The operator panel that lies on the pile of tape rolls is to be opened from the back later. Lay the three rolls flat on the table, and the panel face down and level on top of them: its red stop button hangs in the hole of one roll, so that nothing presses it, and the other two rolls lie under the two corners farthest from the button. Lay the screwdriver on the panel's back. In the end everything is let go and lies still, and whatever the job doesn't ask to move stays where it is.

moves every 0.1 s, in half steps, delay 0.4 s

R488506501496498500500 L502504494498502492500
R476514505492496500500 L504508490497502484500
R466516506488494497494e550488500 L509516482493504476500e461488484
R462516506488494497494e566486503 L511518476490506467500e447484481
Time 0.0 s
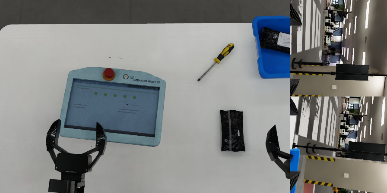C570 R587707316488501599599491512094e582699171 L457717319507484598600499493095e455707178

R456516506488492497492 L515520473490508467494
R456520506486494499494 L515520473492508466494
R458516508486494499493e549496518 L513520475492508466492e459484486
R458514508488494499495e557496523 L511520475490506465494e444482489
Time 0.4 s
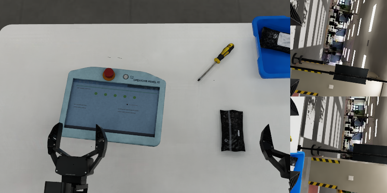C570 R582711317486509599598490515091e587698172 L458719316506487599598481491095e452705176

R454516508488492497493 L515518475490508467495
R454518508486492499494 L515520473490508465500
R458514508488494499493 L513520475492506466500e462484492
R460514508488494497495 L511520475490506465500e456484496
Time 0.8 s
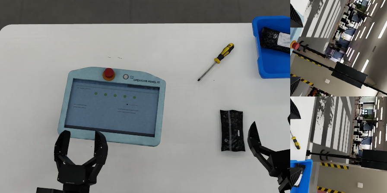C570 R574715319482519597598492519084e595698175 L460723312508491599589457489087e445702173

R458516508488494497493e518514535 L515520475490508465495
R457514510488494499495e518516539 L515518473492508466495
R456516508488492499493 L513520473492506466493
R458514508488494497495 L511522475490506465495e476484493
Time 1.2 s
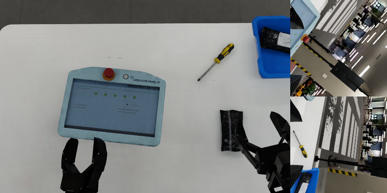C570 R566720320478529593597493524076e599700180 L462727307511495599575435489085e439699171

R458514508488494497493 L513528477490506465495e478490499
R455512510488494499494 L513532479492504466500
R457514510488494499493 L515544481492502464500
R457514510488494499495 L515552483494500464500
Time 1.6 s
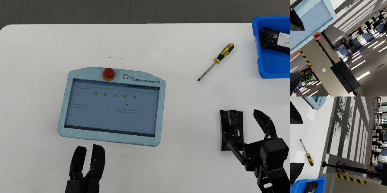C570 R559724321476537590596494528071e600703186 L464730303514498599558419490079e436697169

R459516510488494499493 L515558489494498466495
R462514508488494499495 L512556493493496470495
R474510507492496500500 L508540496497498480500e501514516
R482506507494498500495 L508532496499498484500e495512518
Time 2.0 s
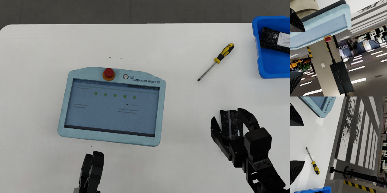C570 R550728323472547584594496533063e598708195 L467738298516499599532405494076e435696169

R484510503494498500500e503504524 L506530498499498486500
R484506503496498500500e505502522 L508530498497500486500
R490508504496498498500 L506524498499500488500
R490506502 L504518498498498492500
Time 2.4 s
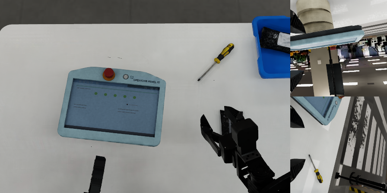C570 R544730324470552580593498536058e596711202 L468747297514500599516401497071e437698171

R494504502 L504512500
R492506502496498500500 L504510500500500494500e489506512
R490506504 L502512500500500492500e485506515
R486504503496498500500 L504516498498500492500
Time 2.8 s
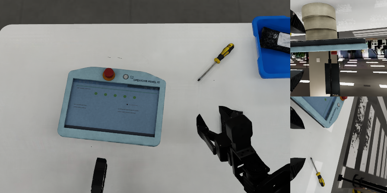C570 R542731324469554578593498538055e596711206 L469752296513500599507400499071e437700173

R486508501494498500500 L504514498498500492500
R492504504e503500516 L502508500
Re510498508
hold
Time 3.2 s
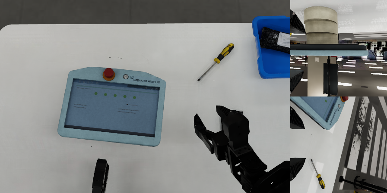C570 R540733324469556577592499539055e595712208 L470754296513500599503400499071e436701174

hold
hold
L503498522500498500491
L506498542500498500491
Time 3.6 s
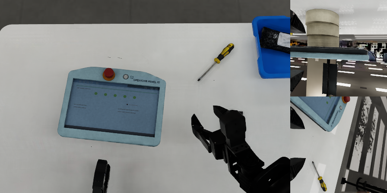C570 R538733325468558575592500539055e595712210 L470756296513500599500400500071e437702176

L507494560502498500488
L507496566500500502492
L509496564500500500492
L509494560502500500495
L508498550500500500495e494520544
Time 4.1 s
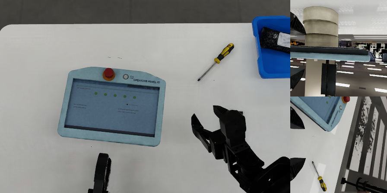C570 R538733325468558575592500539055e595712210 L471756301512500599500400500064e438704178

L506500544e488516543
L505500524502502502460
L502500508502500500460
L498502500500500500460
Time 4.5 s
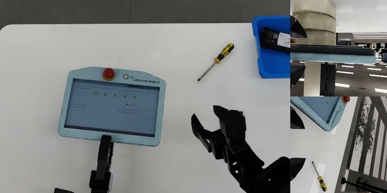C570 R538733325468558575592500539055e595712210 L472755315511500599500400500055e440709186

L500500500500500500469
L500500500500500500469
L500500500500500500469
L500496496
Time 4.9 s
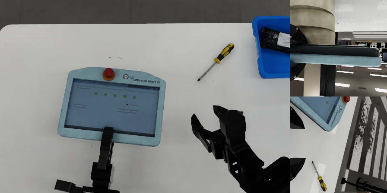C570 R538733325468558575592500539055e595712210 L473755318512500599500400500031e438710190

L498492492
L499492486
L499492482
L499492482
L499492482
L499492482e484492493
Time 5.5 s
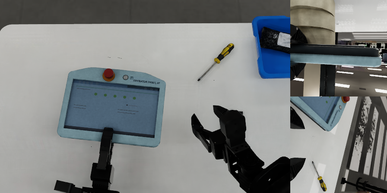C570 R538733325468558575592500539055e595712210 L473755317511501599500400501031e438710189

L499492482e482492495
L500492490
L502494490
L501494488
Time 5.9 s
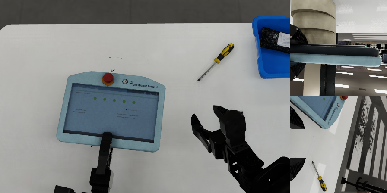C570 R538733325468558575592500539055e595712210 L472755314511501599500400501031e437709187

L501494488
L503498488
L501500488
L502500490
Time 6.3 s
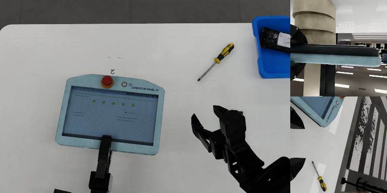C570 R538733325468558575592500539055e595712210 L472755311511501599500400501031e435708187

L502498494
L502498496
L502498496
L502498496
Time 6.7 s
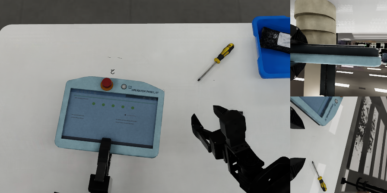C570 R538733325468558575592500539055e595712210 L472755310511500599500400500031e435707186

L502498496
L502498496
hold
hold
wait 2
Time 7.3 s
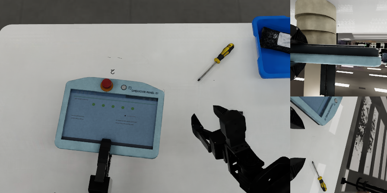C570 R538733325468558575592500539055e595712210 L472755309511500599500400500031e435707185

L502498502500500500516
L502498502500500500516
L502500502500500500515
L496506502498500500507
L497506512
L497504522
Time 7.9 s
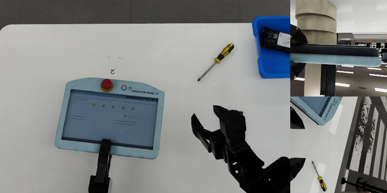C570 R538733325468558575592500539055e595712210 L472755309512500599500400500036e435707185

L498500532
L500500536
L499500530
L499502522
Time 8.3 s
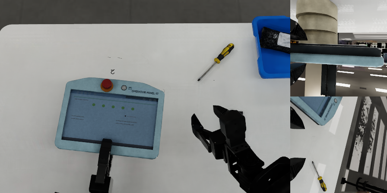C570 R538733325468558575592500539055e595712210 L472755311512500599500400500046e435708187

L497504512500500500460
L498502506500500500460
L498502502500498500461
L498494504500498500472
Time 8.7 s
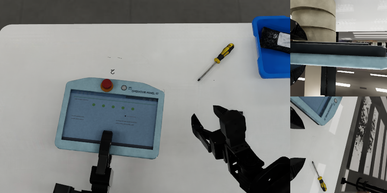C570 R538733325468558575592500539055e595712210 L473755316512500599500400500046e436709190

L498494504500500500472e494500506
L498494502502500500472
L498486504
L498480504
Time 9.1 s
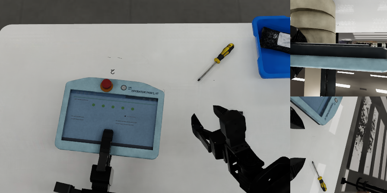C570 R538733325468558575592500539055e595712210 L473756316512501599500400501028e436710190

L498468504
L500456504
L502448506
L504442508508500500490
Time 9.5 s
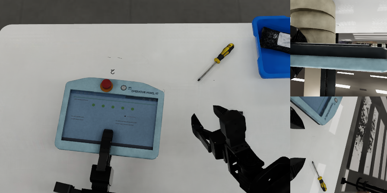C570 R538733325468558575592500539055e595712210 L473756316512502599500400502028e435709190

L502452510508500500490
L502462510508500500490
L502470510508502500490
L502468510508502498490
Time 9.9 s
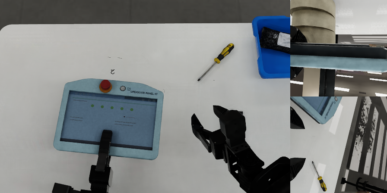C570 R538733325468558575592500539055e595712210 L472753315512504599500400504028e434708189

L502468510510500498490
L502468510510500498490
L502474508506500500490
L502484506
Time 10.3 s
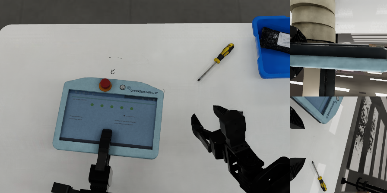C570 R538733325468558575592500539055e595712210 L472752315512505599501400505028e433708188

L500492504
hold
hold
hold
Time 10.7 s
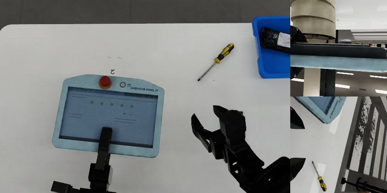C570 R538733325468558575592500539055e595712210 L473748316512501599500400501028e433708188

hold
L482488501
L462476504
L442472507494500500490
L438478507486500501490
L436484503482500503490
L436482503482500501490
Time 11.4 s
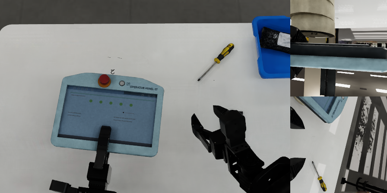C570 R538733325468558575592500539055e595712210 L470747317512501599500400501028e431707188

L434482505482500501490
L432482507482500503490
R484504503498496500500e507500520 L432482507482500503490
R468506508496494498500e504502538 L432482507482500503490e460460494
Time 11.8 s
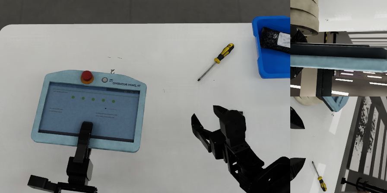C570 R538733325468558575592500539055e595712211 L456743318512512599501401512028e419700187

R457510512496490496500 L432482507482500503490e462460496
R451510514494488496500 L430482507482500503490
R447512512494488496500 L428482509482500503490
R445510513494488496500 L430482507480500503490
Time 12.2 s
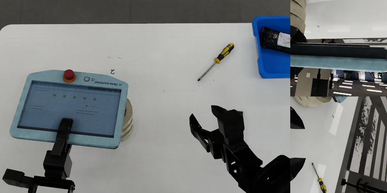C570 R536734325467559574591500541055e595712214 L443740320512526596503403526028e409692187

R445514513494488496500 L430484507474500505490
R445510515494488496500 L428484507470500507490
R445512513494488496495e491492560 L436484509468500506490
R447510514494488496495e495488562 L441486509466500506490
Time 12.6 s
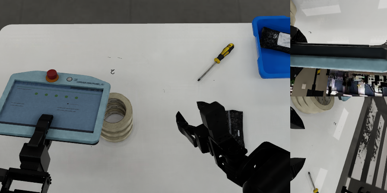C570 R527736328463562569588499548055e593713223 L431738321511538592504407537028e402685188

R453512516494488496500 L458492506466500506490e474478537
R449512514494486496500 L468496504464500506490e476480545
R445512511494486496500 L476500505464498504490
R445512513494488496500 L480496507466498506490
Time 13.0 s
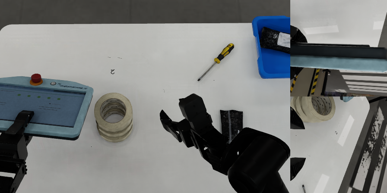C570 R516738330460566563584499555053e589713234 L419737322510558581506419558028e394677192

R445512513494488496500e483478559 L482498507464498506490
R447514514494488496500e489474562 L486504501462500504490
R453512518494488494500 L482504501462500506490
R453512514494488496500 L480502503466498506490
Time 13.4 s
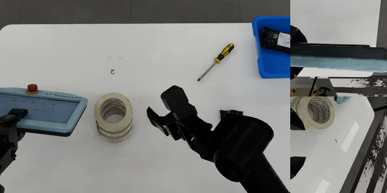C570 R506741333456570557578499562050e585710244 L415737321508577563509437577028e389671202

R466506506496492498500 L478498505478498507490e500500540
R476506507498494496500 L480498505482498505490e513542521
R474506507498494498500e500476536 L486502503482496501490
R474506505498494498500e504474538 L488500501480496501490
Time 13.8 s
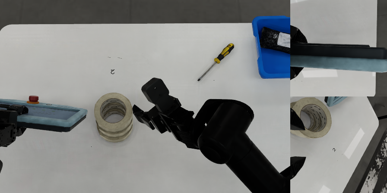C570 R496743336454573550573499569050e582706255 L415738321507591541511459590028e384663217

R486508509 L486498503484496503490
R490502504 L488498501490498502490
R488502501498496500500 L490498498492498500490
R486502503e503480526 L488502493490496500490
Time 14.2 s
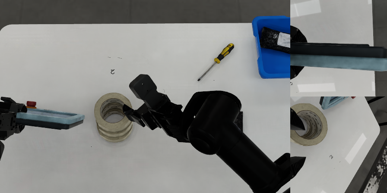C570 R489744337452575546569500572050e579703261 L413739321504596528513472595028e385666224

R484502503498496498500e501478528 L488502493490496502490
R490504506 L488502495490498502490
R488502503 L488500495490498502490
R490502500 L488502495492498500490e498488508
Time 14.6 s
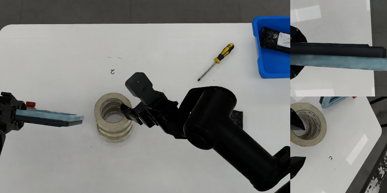C570 R486745338452576544568501573050e579700265 L413739322503598522512478597027e387669227

Re504492510 L488500495e496486504
Re506492508 L486500493
L486500493
L486500493
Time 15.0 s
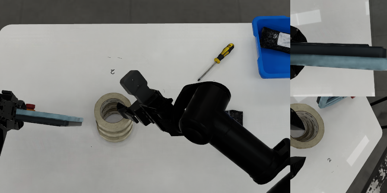C570 R485746339453577543567500574050e578698268 L413739322503598519513481597027e388670229

L492500496
L496500496
L498500496
hold
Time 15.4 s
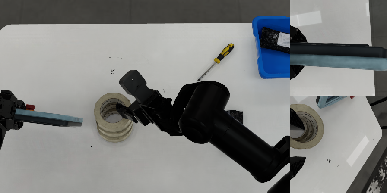C570 R485746339452576543567500574050e579697269 L412739322503598517513482598027e387669230

hold
hold
hold
R494516506
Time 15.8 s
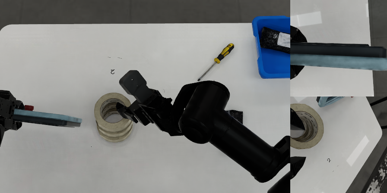C570 R485746339452577543567500574050e579697269 L411739322503599517512483598027e387669230

R487530513
R483544517
R483546519
R487550515e485490513
R489550512e487490511
R498544508
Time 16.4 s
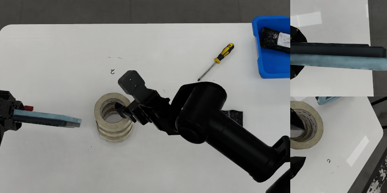C570 R483750340452576543567500574050e577696269 L411739321503599517512483598027e387669230

R498536502
R498518500500498500460
R498508498498498500460
R500500502500500500460
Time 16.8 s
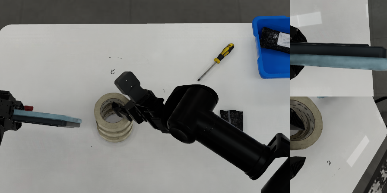C570 R480761343452576543567500574050e574695271 L411739321503599517512483598027e387669230

R500498502500500498475
R500498500500500500476
R500498500500500500477
R500498500500500500477
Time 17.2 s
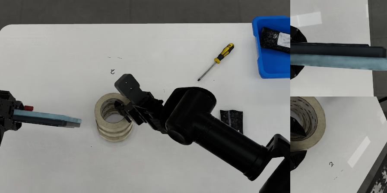C570 R480763343452577543566500575025e573695271 L411739321503599517512483598027e387669230

R500486500
R500476500
R498460504
R498452504
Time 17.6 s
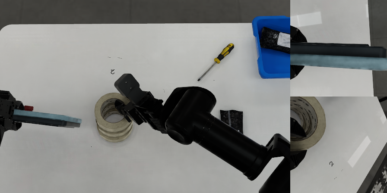C570 R480763343452577543567500575024e573695271 L411739321503599517512483598027e387669230

R498466504
R498484504e508490510
Re508492508
R502498506
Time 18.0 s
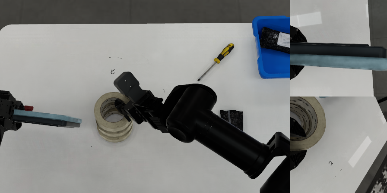C570 R480757343453577542567500575024e574694272 L411739321503599517512483598027e387669230

R502498504
hold
hold
hold
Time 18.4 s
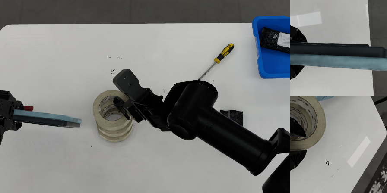C570 R480756343452577542566500575024e575693273 L411739321503599517512483598027e387669230

R520502493500504500490 L500500500502504502490
R541504486500506500490 L500500500502510502490
R559510477500508500490 L500500502502518504490
R563510473500508500490 L498500502500524504490
R564510469500508500490 L496502502500532506490
R563510471500510500490 L496500504502536508490
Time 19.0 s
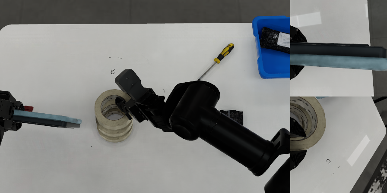C570 R484756342454577544568500573024e579694271 L412739321502599517515483597027e387668229

R561508471498510502490 L494498504502536508490
R563508471498508502490 L496498502502538506490
R563508473500508500490 L496500502502538506490e496484508
R563508473500510500490 L496500504502538506490
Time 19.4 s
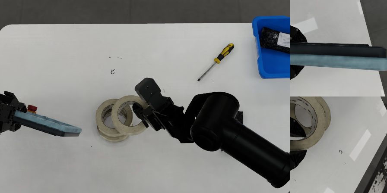C570 R496757338457577547572499569024e589697265 L412739321503599516534484593027e386666229

R561508473500510502490 L496500504502538508490
R565508473500510502490 L498498504502536506490
R565510471500510500490 L502500502502536504490
R563508471500508500490 L502500502500538504490
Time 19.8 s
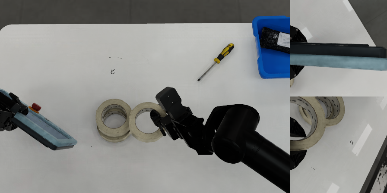C570 R509759333460577549577499564024e600699258 L412739321502599517559485579027e386664230

R561508471500508500490 L502500504500538506490
R563508473500510500490 L502498504502536506490
R561516473500510500490 L502498504502536504490
R561522473500508500490 L504498502500538504490
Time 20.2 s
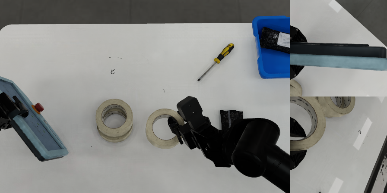C570 R523761328463577552581500558023e610698249 L411739321502599517579488560027e386664233

R545542478498506500490 L504500504500538504490
R529558485e500512466 L506498504502538504490
R513570489e485522475 L504496504502536504490
R504572492 L506498502500536504490
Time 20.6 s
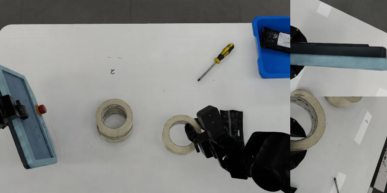C570 R537764322467577555585499552023e618696240 L411739321501599516595494532027e388666237

R500556496 L506498504500538504490
R500544494 L508496504502538504490
R498524496500502500523 L508492506502536504490e501484516
R498512496500502500523 L508492506502538504490e495476512
